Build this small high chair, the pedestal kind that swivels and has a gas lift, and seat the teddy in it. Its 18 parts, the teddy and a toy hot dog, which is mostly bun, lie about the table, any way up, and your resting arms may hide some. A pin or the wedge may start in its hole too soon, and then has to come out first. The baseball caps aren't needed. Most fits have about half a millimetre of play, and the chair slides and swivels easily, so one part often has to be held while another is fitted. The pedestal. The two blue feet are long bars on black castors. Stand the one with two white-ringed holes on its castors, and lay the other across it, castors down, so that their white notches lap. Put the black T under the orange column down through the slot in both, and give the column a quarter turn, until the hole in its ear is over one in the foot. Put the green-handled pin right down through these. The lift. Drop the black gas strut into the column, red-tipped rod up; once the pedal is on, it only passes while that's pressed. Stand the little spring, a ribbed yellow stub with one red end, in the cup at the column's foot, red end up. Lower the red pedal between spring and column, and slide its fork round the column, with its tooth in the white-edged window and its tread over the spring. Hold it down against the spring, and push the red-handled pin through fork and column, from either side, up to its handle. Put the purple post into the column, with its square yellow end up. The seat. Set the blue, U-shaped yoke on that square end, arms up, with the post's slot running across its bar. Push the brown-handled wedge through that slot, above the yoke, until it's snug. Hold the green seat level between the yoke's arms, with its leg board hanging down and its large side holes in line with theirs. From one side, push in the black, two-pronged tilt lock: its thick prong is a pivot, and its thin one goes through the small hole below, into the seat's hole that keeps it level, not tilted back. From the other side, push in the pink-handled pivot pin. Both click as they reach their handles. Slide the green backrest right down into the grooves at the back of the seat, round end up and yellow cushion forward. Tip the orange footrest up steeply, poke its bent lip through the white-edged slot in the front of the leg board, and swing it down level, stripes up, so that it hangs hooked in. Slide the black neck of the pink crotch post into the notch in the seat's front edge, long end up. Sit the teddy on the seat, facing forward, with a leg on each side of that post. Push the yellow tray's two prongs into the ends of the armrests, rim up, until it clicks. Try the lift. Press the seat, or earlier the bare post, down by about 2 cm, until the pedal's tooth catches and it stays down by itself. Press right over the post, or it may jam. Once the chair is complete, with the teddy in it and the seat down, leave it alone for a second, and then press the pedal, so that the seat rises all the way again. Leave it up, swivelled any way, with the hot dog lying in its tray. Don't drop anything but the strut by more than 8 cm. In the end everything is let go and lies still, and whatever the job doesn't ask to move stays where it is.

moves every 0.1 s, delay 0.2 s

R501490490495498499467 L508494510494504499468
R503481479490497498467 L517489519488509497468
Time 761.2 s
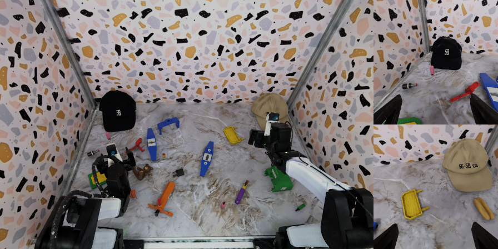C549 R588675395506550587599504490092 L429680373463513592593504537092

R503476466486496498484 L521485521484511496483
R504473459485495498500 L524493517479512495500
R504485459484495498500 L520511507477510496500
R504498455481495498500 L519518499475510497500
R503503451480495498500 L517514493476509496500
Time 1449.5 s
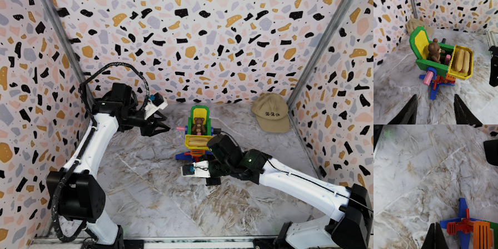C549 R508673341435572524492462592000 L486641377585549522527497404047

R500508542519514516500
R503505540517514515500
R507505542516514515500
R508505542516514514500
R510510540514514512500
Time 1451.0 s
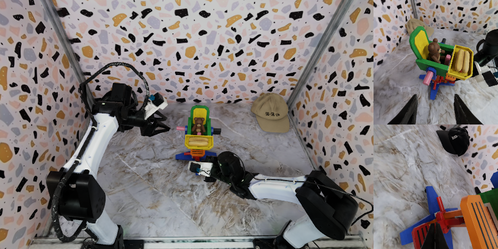C549 R513690365434544560524436573000 L486641377585549522527497404047

R506510507501504503500
R506507505501503503500
R505505504501503503500
R505504503500503502500
R505505503500503502500
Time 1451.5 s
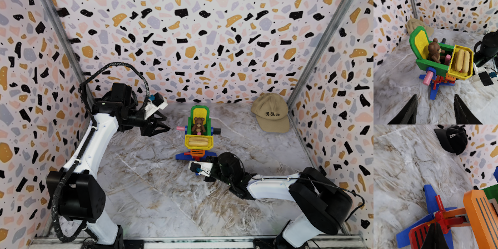C549 R514691367434542562526435572000 L486641377585549522527497404047

R505506502499503501500
R505506502499503501500
R505505502
R503504502
R502501501
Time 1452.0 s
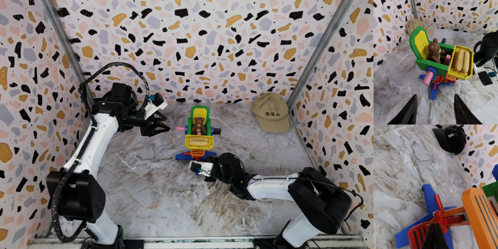C549 R515692367435542563527436572000 L486641377585549522527497404047

hold
hold
hold
hold
R499504500
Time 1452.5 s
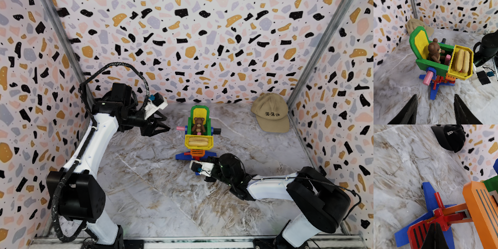C549 R515693368435542564529436571000 L486641377585549522527497404047

R498507499
R498511499
R498513499
R498512498
R498510498500500500500
R498506498
R499507498
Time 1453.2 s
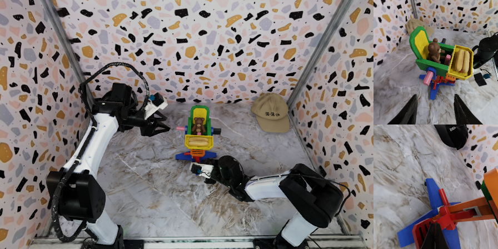C549 R515698368436543564529436571000 L486641377585549522527497404047

R500510497498499499500
R501512497498499498500
R501514495497499497500
R501516494496499497500
R501516494496499497500
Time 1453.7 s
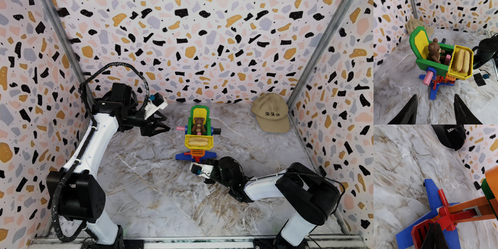C549 R515697368435540565530435570000 L486641377585549522527497404047

R501516494496499496500
R501515494496499496500
R502515494496499496500
R502516494495499496500
R502516493495499496500
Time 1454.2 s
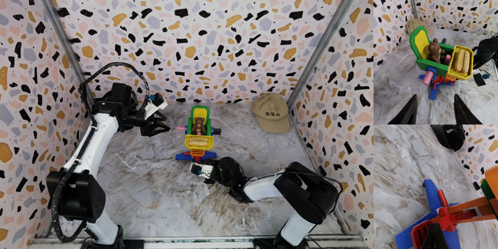C549 R515698369435540565531435570000 L486641377585549522527497404047

R502515494496499496500
R502513495496499496500
R502509497497500497500
R501503498
R501502499
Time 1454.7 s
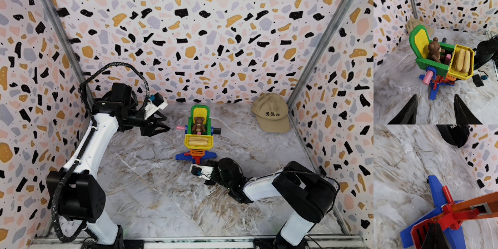C549 R516701368436543564529437572000 L486641377585549522527497404047

R501502499
R501502498
R501502499
R501502499
R501502499
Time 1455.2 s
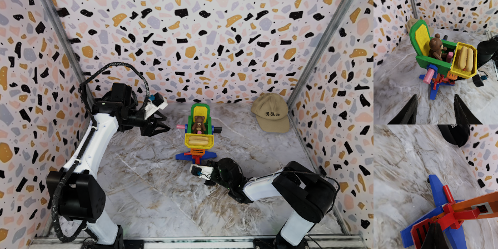C549 R516701368436543564529437572000 L486641377585549522527497404047

hold
hold
hold
R499491499501499500500
R497481499501499501500
R502473497501497499500
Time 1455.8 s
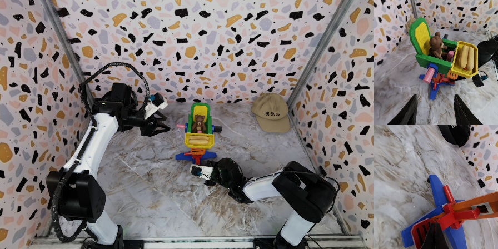C549 R516701368437544564529437572000 L486641377585549522527497404047

R506465496501495497500
R513473497499491493500
R518485497495487490500
R524499499490485488500
R523501498488483489500
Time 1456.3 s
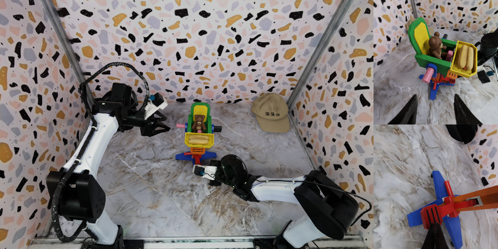C549 R523698364440556557519441578000 L486641377585549522527497404047

R521491500486482495530
R520482502484482500530
R521469506483485507519
R522462506481488511500
R523452507480492515500
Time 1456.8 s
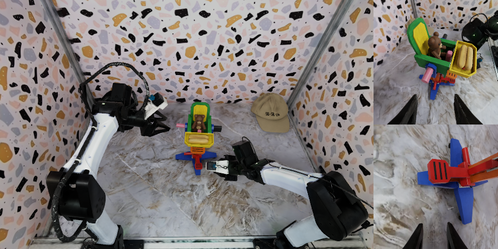C549 R538700364442575533503462593029 L486641377585549522527497404047

R524442507481495518500
R523434508484499520500
R522430507486501521500
R521429505489504521500
R520428505491505521500
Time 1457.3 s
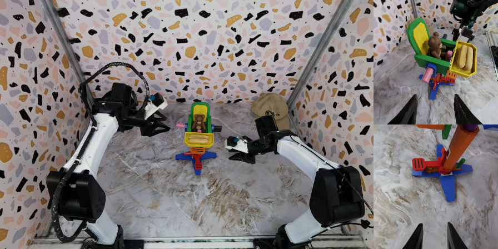C549 R553677371430569517513488598029 L486641377585549522527497404047

R521434503495507519500
R521439505498508517500
R512459503500505512500
R503473503502501509500
R496484504504499507500
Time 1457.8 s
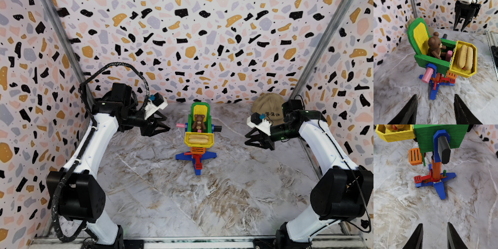C549 R563658372423560521527501596029 L486641377585549522527497404047

R495486507506498506500
R496487510507498505500
R497487510508498505500
R497488510507499504500
R498491508506499502500
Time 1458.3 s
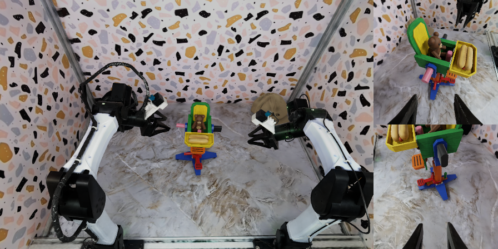C549 R562656371421558519526504596029 L486641377585549522527497404047

R499494506505499501500
R500497504503500500500
R501500502
hold
hold
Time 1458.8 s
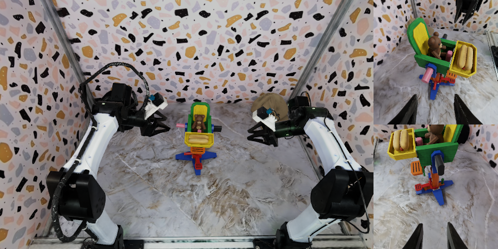C549 R562653373419554522525499597029 L486641377585549522527497404047

hold
hold
hold
hold
hold
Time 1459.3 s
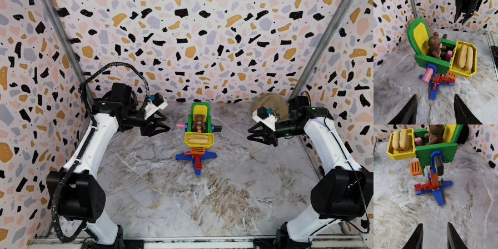C549 R562653373419554522525499597029 L486641377585549522527497404047

hold
hold
hold
hold
hold
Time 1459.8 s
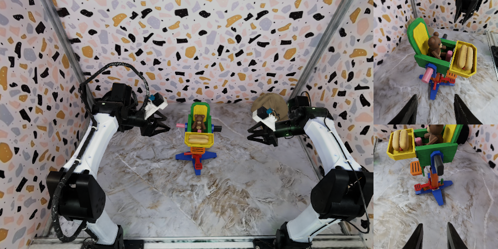C549 R562653373419554522525499597029 L486641377585549522527497404047

hold
hold
hold
hold
hold
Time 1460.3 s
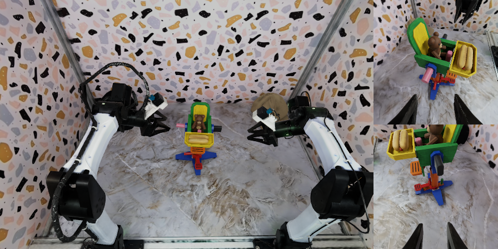C549 R562653373419554522525499597029 L486641377585549522527497404047

done
